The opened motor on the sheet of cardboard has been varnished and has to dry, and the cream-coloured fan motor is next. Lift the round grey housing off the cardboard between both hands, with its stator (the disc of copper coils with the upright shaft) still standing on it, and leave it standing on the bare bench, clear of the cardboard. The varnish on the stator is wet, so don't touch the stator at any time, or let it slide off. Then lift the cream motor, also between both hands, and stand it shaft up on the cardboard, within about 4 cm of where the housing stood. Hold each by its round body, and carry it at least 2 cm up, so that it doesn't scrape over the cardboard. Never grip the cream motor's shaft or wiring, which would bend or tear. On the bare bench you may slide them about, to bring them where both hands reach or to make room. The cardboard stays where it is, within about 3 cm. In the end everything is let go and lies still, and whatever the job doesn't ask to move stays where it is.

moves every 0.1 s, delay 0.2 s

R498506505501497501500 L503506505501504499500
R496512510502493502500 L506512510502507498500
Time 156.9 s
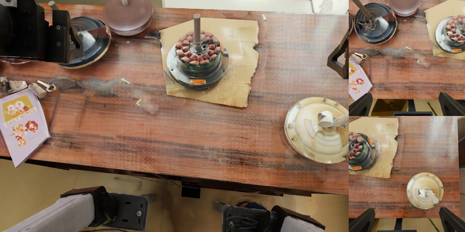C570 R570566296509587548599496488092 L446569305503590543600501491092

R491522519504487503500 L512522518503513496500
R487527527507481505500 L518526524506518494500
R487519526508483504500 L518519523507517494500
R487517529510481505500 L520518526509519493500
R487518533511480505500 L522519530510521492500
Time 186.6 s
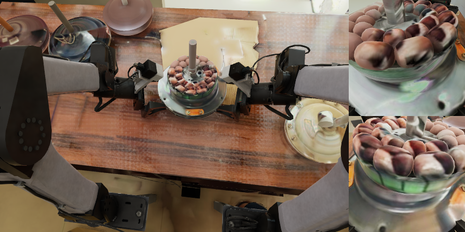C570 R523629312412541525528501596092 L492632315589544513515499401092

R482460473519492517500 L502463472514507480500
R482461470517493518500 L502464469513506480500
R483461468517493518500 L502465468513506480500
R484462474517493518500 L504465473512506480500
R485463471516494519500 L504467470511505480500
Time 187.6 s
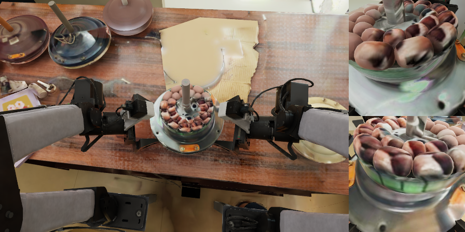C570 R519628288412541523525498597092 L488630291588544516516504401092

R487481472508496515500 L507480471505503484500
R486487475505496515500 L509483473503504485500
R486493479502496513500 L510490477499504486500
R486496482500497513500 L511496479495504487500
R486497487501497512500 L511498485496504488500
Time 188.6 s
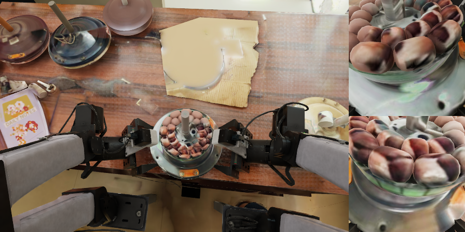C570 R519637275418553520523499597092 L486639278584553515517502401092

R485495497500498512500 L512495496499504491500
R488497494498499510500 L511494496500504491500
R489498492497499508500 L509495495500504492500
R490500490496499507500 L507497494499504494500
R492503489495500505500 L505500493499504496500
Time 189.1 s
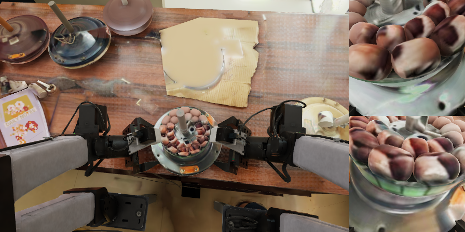C570 R519638278419554523523493597092 L486642280580557517519504402092

R493505489494500504500 L503502493498504497500
R495508489494501502500 L502505493498503499500
R495507489494501502500 L502505493498503499500
R496507489495501503500 L502505493498503499500
R496506489495501503500 L501504493498503499500
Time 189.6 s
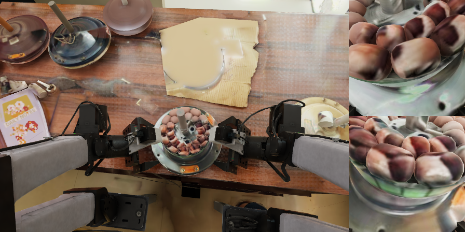C570 R519638278419555523523494597092 L486642280580558517519504402092

R496506489495501503500 L501504493498503499500
R496506489495501503500 L501504493498503499500
R496506489495501503500 L501504492498503499500
R496506489495501503500 L501504492498503499500
R496506489495501503500 L501504492498503499500
R496506489495501503500 L501504492497503499500
R496506489495501503500 L501504492497503498500
R496506489495501503500 L501504492498503499500
R496506489495501503500 L501504492498503499500
R496506489495501503500 L501504492497503499500
R496506489495501503500 L502504492497503498500
R500507494497501500500 L499506495498501501500
R505508498498501496500 L497507497498499504500
R512508496497501494500 L490508496498500506500
R519508494497501493500 L482508494497500507500
R528507492497501491500 L473506492497501508500
R535507488496501489500 L465505491496501510500
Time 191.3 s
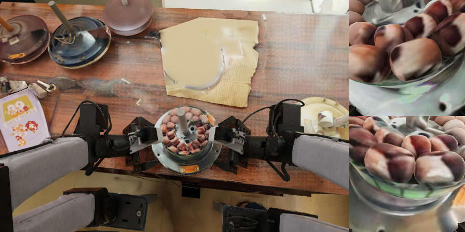C570 R519638279420556522523495597092 L486642280578560518518506402092

R538510482493501485500 L461507486492500514500
R538514474488500482500 L461510478489501517500
R532514471486500481500 L467510473486501517500
R528513471484500482500 L471508472484501516500
R521510472484501486500 L479504473483500512500
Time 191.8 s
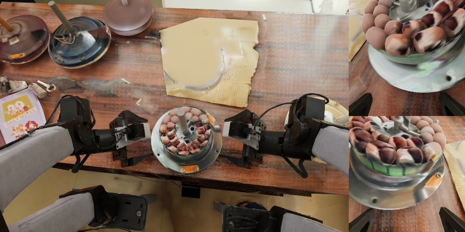C570 R528632281423558527524487596092 L477637284574562524518515403092

R517507475484502489500 L483501475484500509500
R513503477485502492500 L488496476484499506500
R510498479486503495500 L490492479484498504500
R507495481487503497500 L493489480485498501500
R503493481487502499500 L497486481486499499500
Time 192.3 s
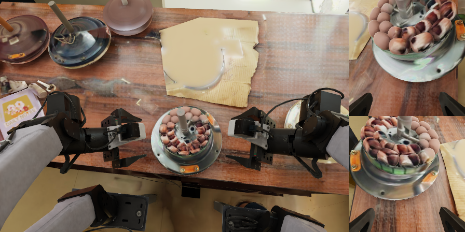C570 R531626280426562525523488597092 L474631283572566523516516403092

R500492482488502501500 L501486481486500497500
R497493483488501503500 L503486482487501496500
R498498483488501502500 L502490483487501496500
R498502484488500501500 L501495483486501497500
R501509485488501499500 L498501484487500499500
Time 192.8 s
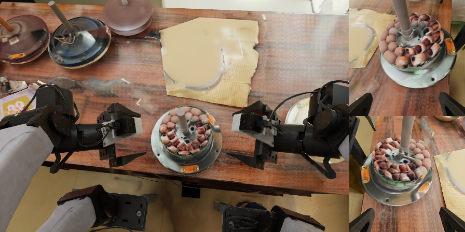C570 R529616280422557526524488596092 L476621282575562523517516403092

R505513486488501497500 L496506486487500501500
R507517487488502495500 L494509487488500503500
R508518488489502494500 L493510488488500504500
R508519488489502494500 L492510489488499504500
R508519488489502494500 L491510489488499504500
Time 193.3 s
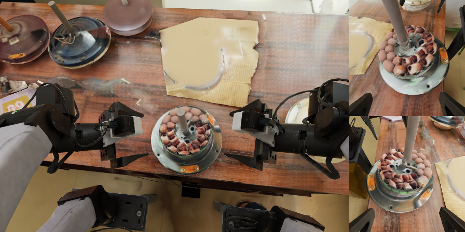C570 R527612279419554524523490597092 L479618281578559521516513402092

R508519488489501494500 L491511489488499504500
R509519488489501494500 L491511489489499504500
R509519489489501494500 L491511489489499504500
R509520489489502494500 L491511489488499504500
R509520489489502494500 L491511489488499504500
R509520488489501494500 L491511489488499504500
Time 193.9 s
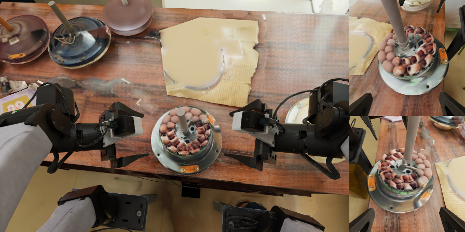C570 R526612279419554524523491597092 L479618281579558520516513402092

R509520489489501494500 L491511489489499504500
R509520489489501494500 L491511489489499504500
R509520489489502494500 L492511489489499504500
R509521488489502494500 L492511490489499504500
R509521488489501494500 L492511491489499504500
R509521488489501494500 L492511491489499504500
R509521488489501494500 L492511491489499504500
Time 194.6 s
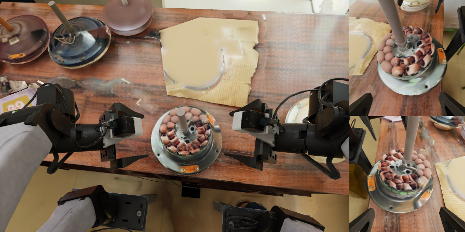C570 R526612279419554524523491597092 L479618280579558520515513402092

R500500500500500500500 L500500500500500500500
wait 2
R504507498498501497500 L498502500
R506511497497501495500 L498504499
R506511497496501495500 L498504499
R506511497496501495500 L498504499
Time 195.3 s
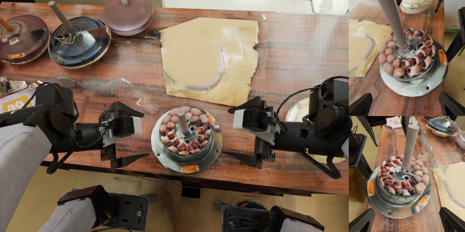C570 R525609279417549525523488597092 L479617281579557521515514402092

R513506498496504494500 L497497505497501502500
R520502499495508494500 L497489511497502502500
R529496499493512492500 L499481521496505503500
R536494497491516491500 L501478524494506503500
R534497493490515491500 L501483520492506503500
R534500488488515491500 L503487520491506503500
R534501486487516491500 L506489521490506504500
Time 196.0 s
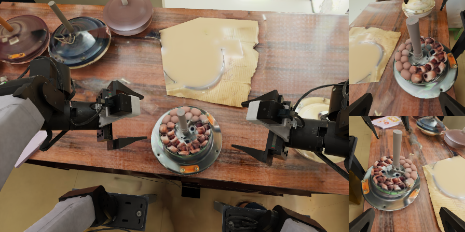C570 R532603282421550536534486593092 L479608291580557519510519402092

R532502486487515492500 L507492520490506505500
R532503484488515492500 L509495522490506505500
R532504483487516492500 L512499523490506506500
R531506483488515492500 L512503521490505506500
R531505482488515492500 L516506521490505507500
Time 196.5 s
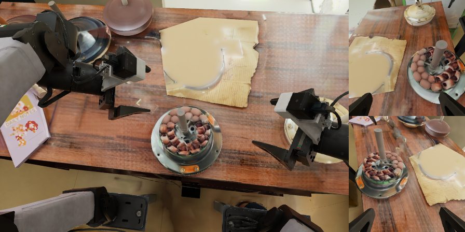C570 R543598281432555549552488585092 L484600303581557510500518402092

R532506481488516493500 L519508521490505508500
R530507481488514493500 L519510520491504508500
R530508480489514493500 L522514519491504508500
R531509479489515493500 L524516518491504508500
R530510479490514494500 L523517518493503508500
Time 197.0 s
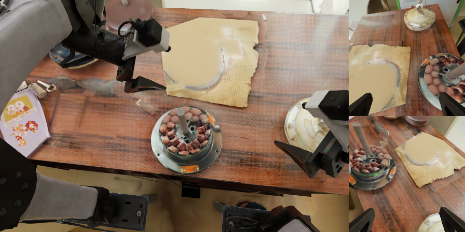C570 R553594279447559561568487572092 L495597314581559500489515402092

R530511477490514494500 L526520516493503508500
R531512476490515494500 L528522516494503508500
R529513477490514495500 L526522517496503508500
R531515475490514496500 L528526516497503508500
R534518473490514497500 L530528515498503508500
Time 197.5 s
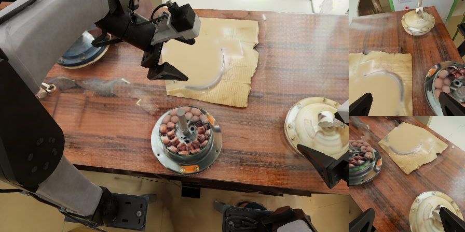C570 R565593275463561570582485556092 L508598319579561491480511403092

R533519473489513498500 L528528515498503507500
R534526474489512501500 L528531513499503507500
R534532474490511502500 L527533512499502507500
R536535473491511503500 L527534512500502507500
R534543476492508503500 L529536511500503507500
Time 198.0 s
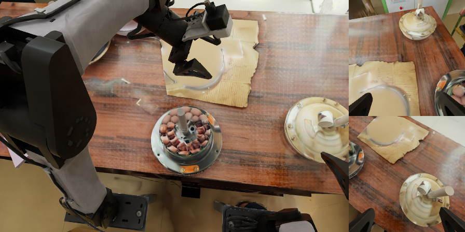C570 R577594270479563575591484538092 L522602322577562483472508404092

R531550478492506505500 L529539510501503507500
R526554480493504506500 L527540509501503508500
R523557483494504506500 L526542508501503508500
R519558486494503505500 L525543508501502507500
R515556489495502505500 L522542507501502507500
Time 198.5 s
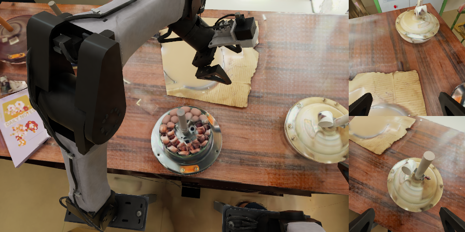C570 R590604265484562577596491527092 L536610321574563477464507407092

R511545490495501504500 L514537508501501507500
R508541490496502503500 L511533509502500506500
R504538491496502503500 L509531508502500506500
R501538492496502505500 L508532507502500506500
R499535492496501505500 L508532506502500506500
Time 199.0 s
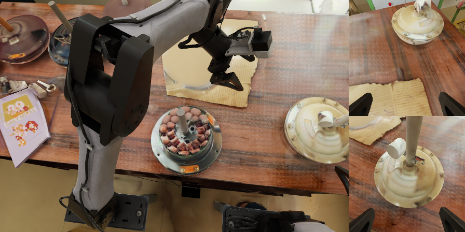C570 R597617265484561578597494525092 L545617320571564473459506409092

R498532492496501505500 L506532506501500506500
R496529492496501505500 L504529507502499506500
R495528493496502506500 L503528508502499506500
R494528493496502506500 L502528507501499506500
R493528493496502506500 L502529507501499506500
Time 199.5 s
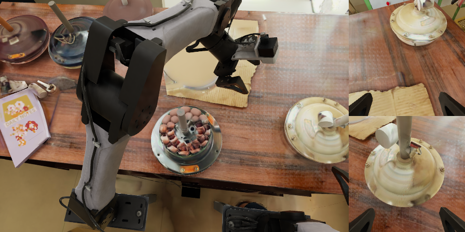C570 R599623265484560578597493525092 L549621320571565471457507410092

R492527493495502507500 L502529506501499506500
R491524492495501507500 L500527506501499506500
R490522492495501507500 L499524507501498506500
R489520491495501507500 L498524508501498506500
R489519491495501507500 L497523508501498506500
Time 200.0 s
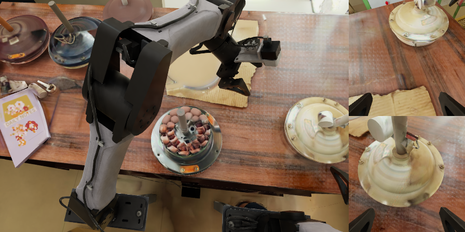C570 R601626266485559579597493524092 L551623319570565471456507410092

R489519491495501507500 L497523508501498506500
R488519492495501507500 L497523508501498506500
R488519492495501507500 L496524508501498506500
R488519492495501507500 L496524508501498506500
R488519491495501507500 L496524508501498506500
R488519491495501507500 L496524507501498506500
R490517492495501506500 L496524507501498506500
R493514492495501505500 L496521506501499506500
R493514492495501505500 L497517505501499505500
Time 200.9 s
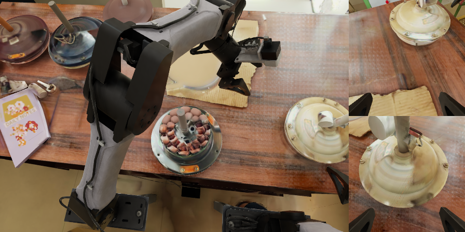C570 R600627266484559579597495524092 L551624320570566471457507410092

R493513492495501505500 L497515505501499504500
R493513492495501505500 L497515504500499504500
R493513492495501505500 L497515504500499504500
R493513492495501505500 L497514504500499504500
R493514492495501505500 L497514504500499504500
R493512492495501504500 L497514504500499504500
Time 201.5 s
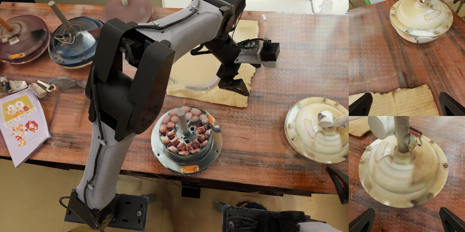C570 R600627266484559579597495524092 L551625320569566472457507410092

R496509494495500502500 L497514503500499504500
R497507495496500501500 L497515504500499504500
R498506495496500501500 L497513503500499503500
R497506495497500501500 L497510503
R497506495497499501500 L497509503
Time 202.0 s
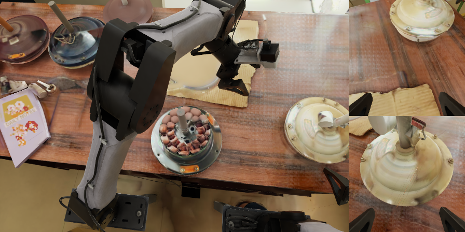C570 R599629265483560578597498523092 L551626321569567472457507410092

R497506495497499501500 L497509502
R497506496497499501500 L497509502
R497506496497499501500 L497509502
R497506496497499501500 L497509502
R497506496497499501500 L497509502
R497506496497499501500 L497508502
R497505496497499501500 L497508501
R498505496497499501500 L498506500
R498503497 L498504500
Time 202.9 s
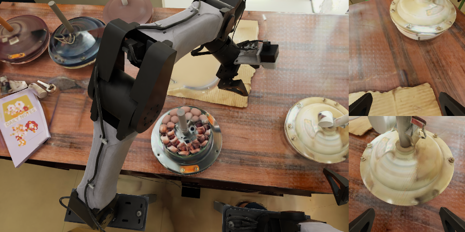C570 R598629265483560578597499523092 L551627321568568473457507410092

R498503497 L498504500
R499502498 L498504500
R499502498 L498504500
R499501498 L498504500
R499501498 L498504500
R499501498 L498504500
R499501498 L499503499
R499501498 L499502499
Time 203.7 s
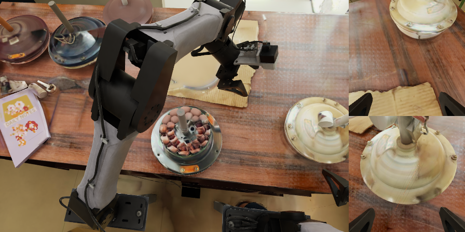C570 R598630264482561577597500523092 L551628321568568473457507410092

R499501498
hold
hold
hold
hold
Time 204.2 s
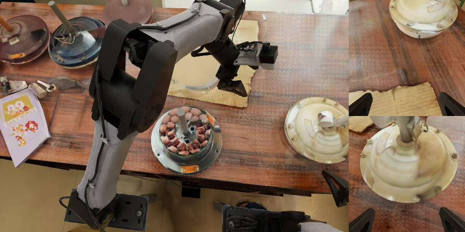C570 R598631264482562577597500523092 L550628321568568473457506410092

R499508502499500500500 L499502499
R500516504497501499500 L499504499
R498520512499501499500 L498507499
R498519518502501499500 L498509500498499500500
R499515526504500499500 L498512501
R500511530507501499500 L499513501498499500500
R495503533510502502500 L498514500497499499500
R489497534512502506500 L497514501497498499500
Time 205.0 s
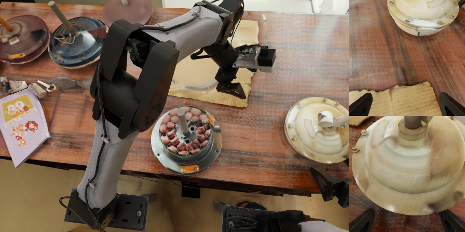C570 R595638267480563575597502524092 L550631321567569472457505410092

R485491530512500508500 L497513501497498498500
R483488526511498510500 L497512502497498498500
R481488526511495508500 L497510503497498497500
R480488527511492507500 L497508503497498497500
R480488530510490505500 L497505503497499497500
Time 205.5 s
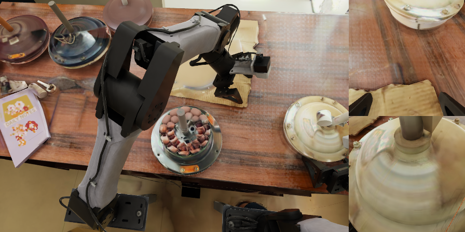C570 R592640274478558578597506523092 L549638320566569471459502409092

R481488532510488504500 L499501502498499497500
R482488533510487503500 L499498501498500496500
R483487533510487503500 L500496501498500496500
R483487532510487502500 L500495501498500496500
R483487532510487502500 L500495501498500496500
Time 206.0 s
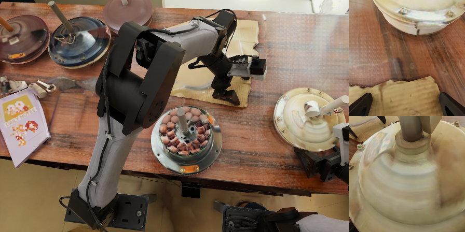C570 R588639282467555577594508534092 L548641320566569471460501409092

R482487533510487502500 L500495501498500496500
R481486533511486502500 L500495500498500496500
R480486533511486502500 L500495500498500497500
R479486533511486503500 L499496500498500497500
R478485532511486503500 L500497500
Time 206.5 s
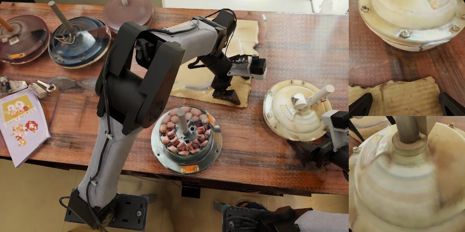C570 R583640290456554572587506549092 L548641321567568471460501408092

R477485531511486503500 L500497500
R481485525510490504500 L500497500
R481484523510491504500 L500497500
R482484521509491504500 L499497500
R484484520509492504500 L500497500
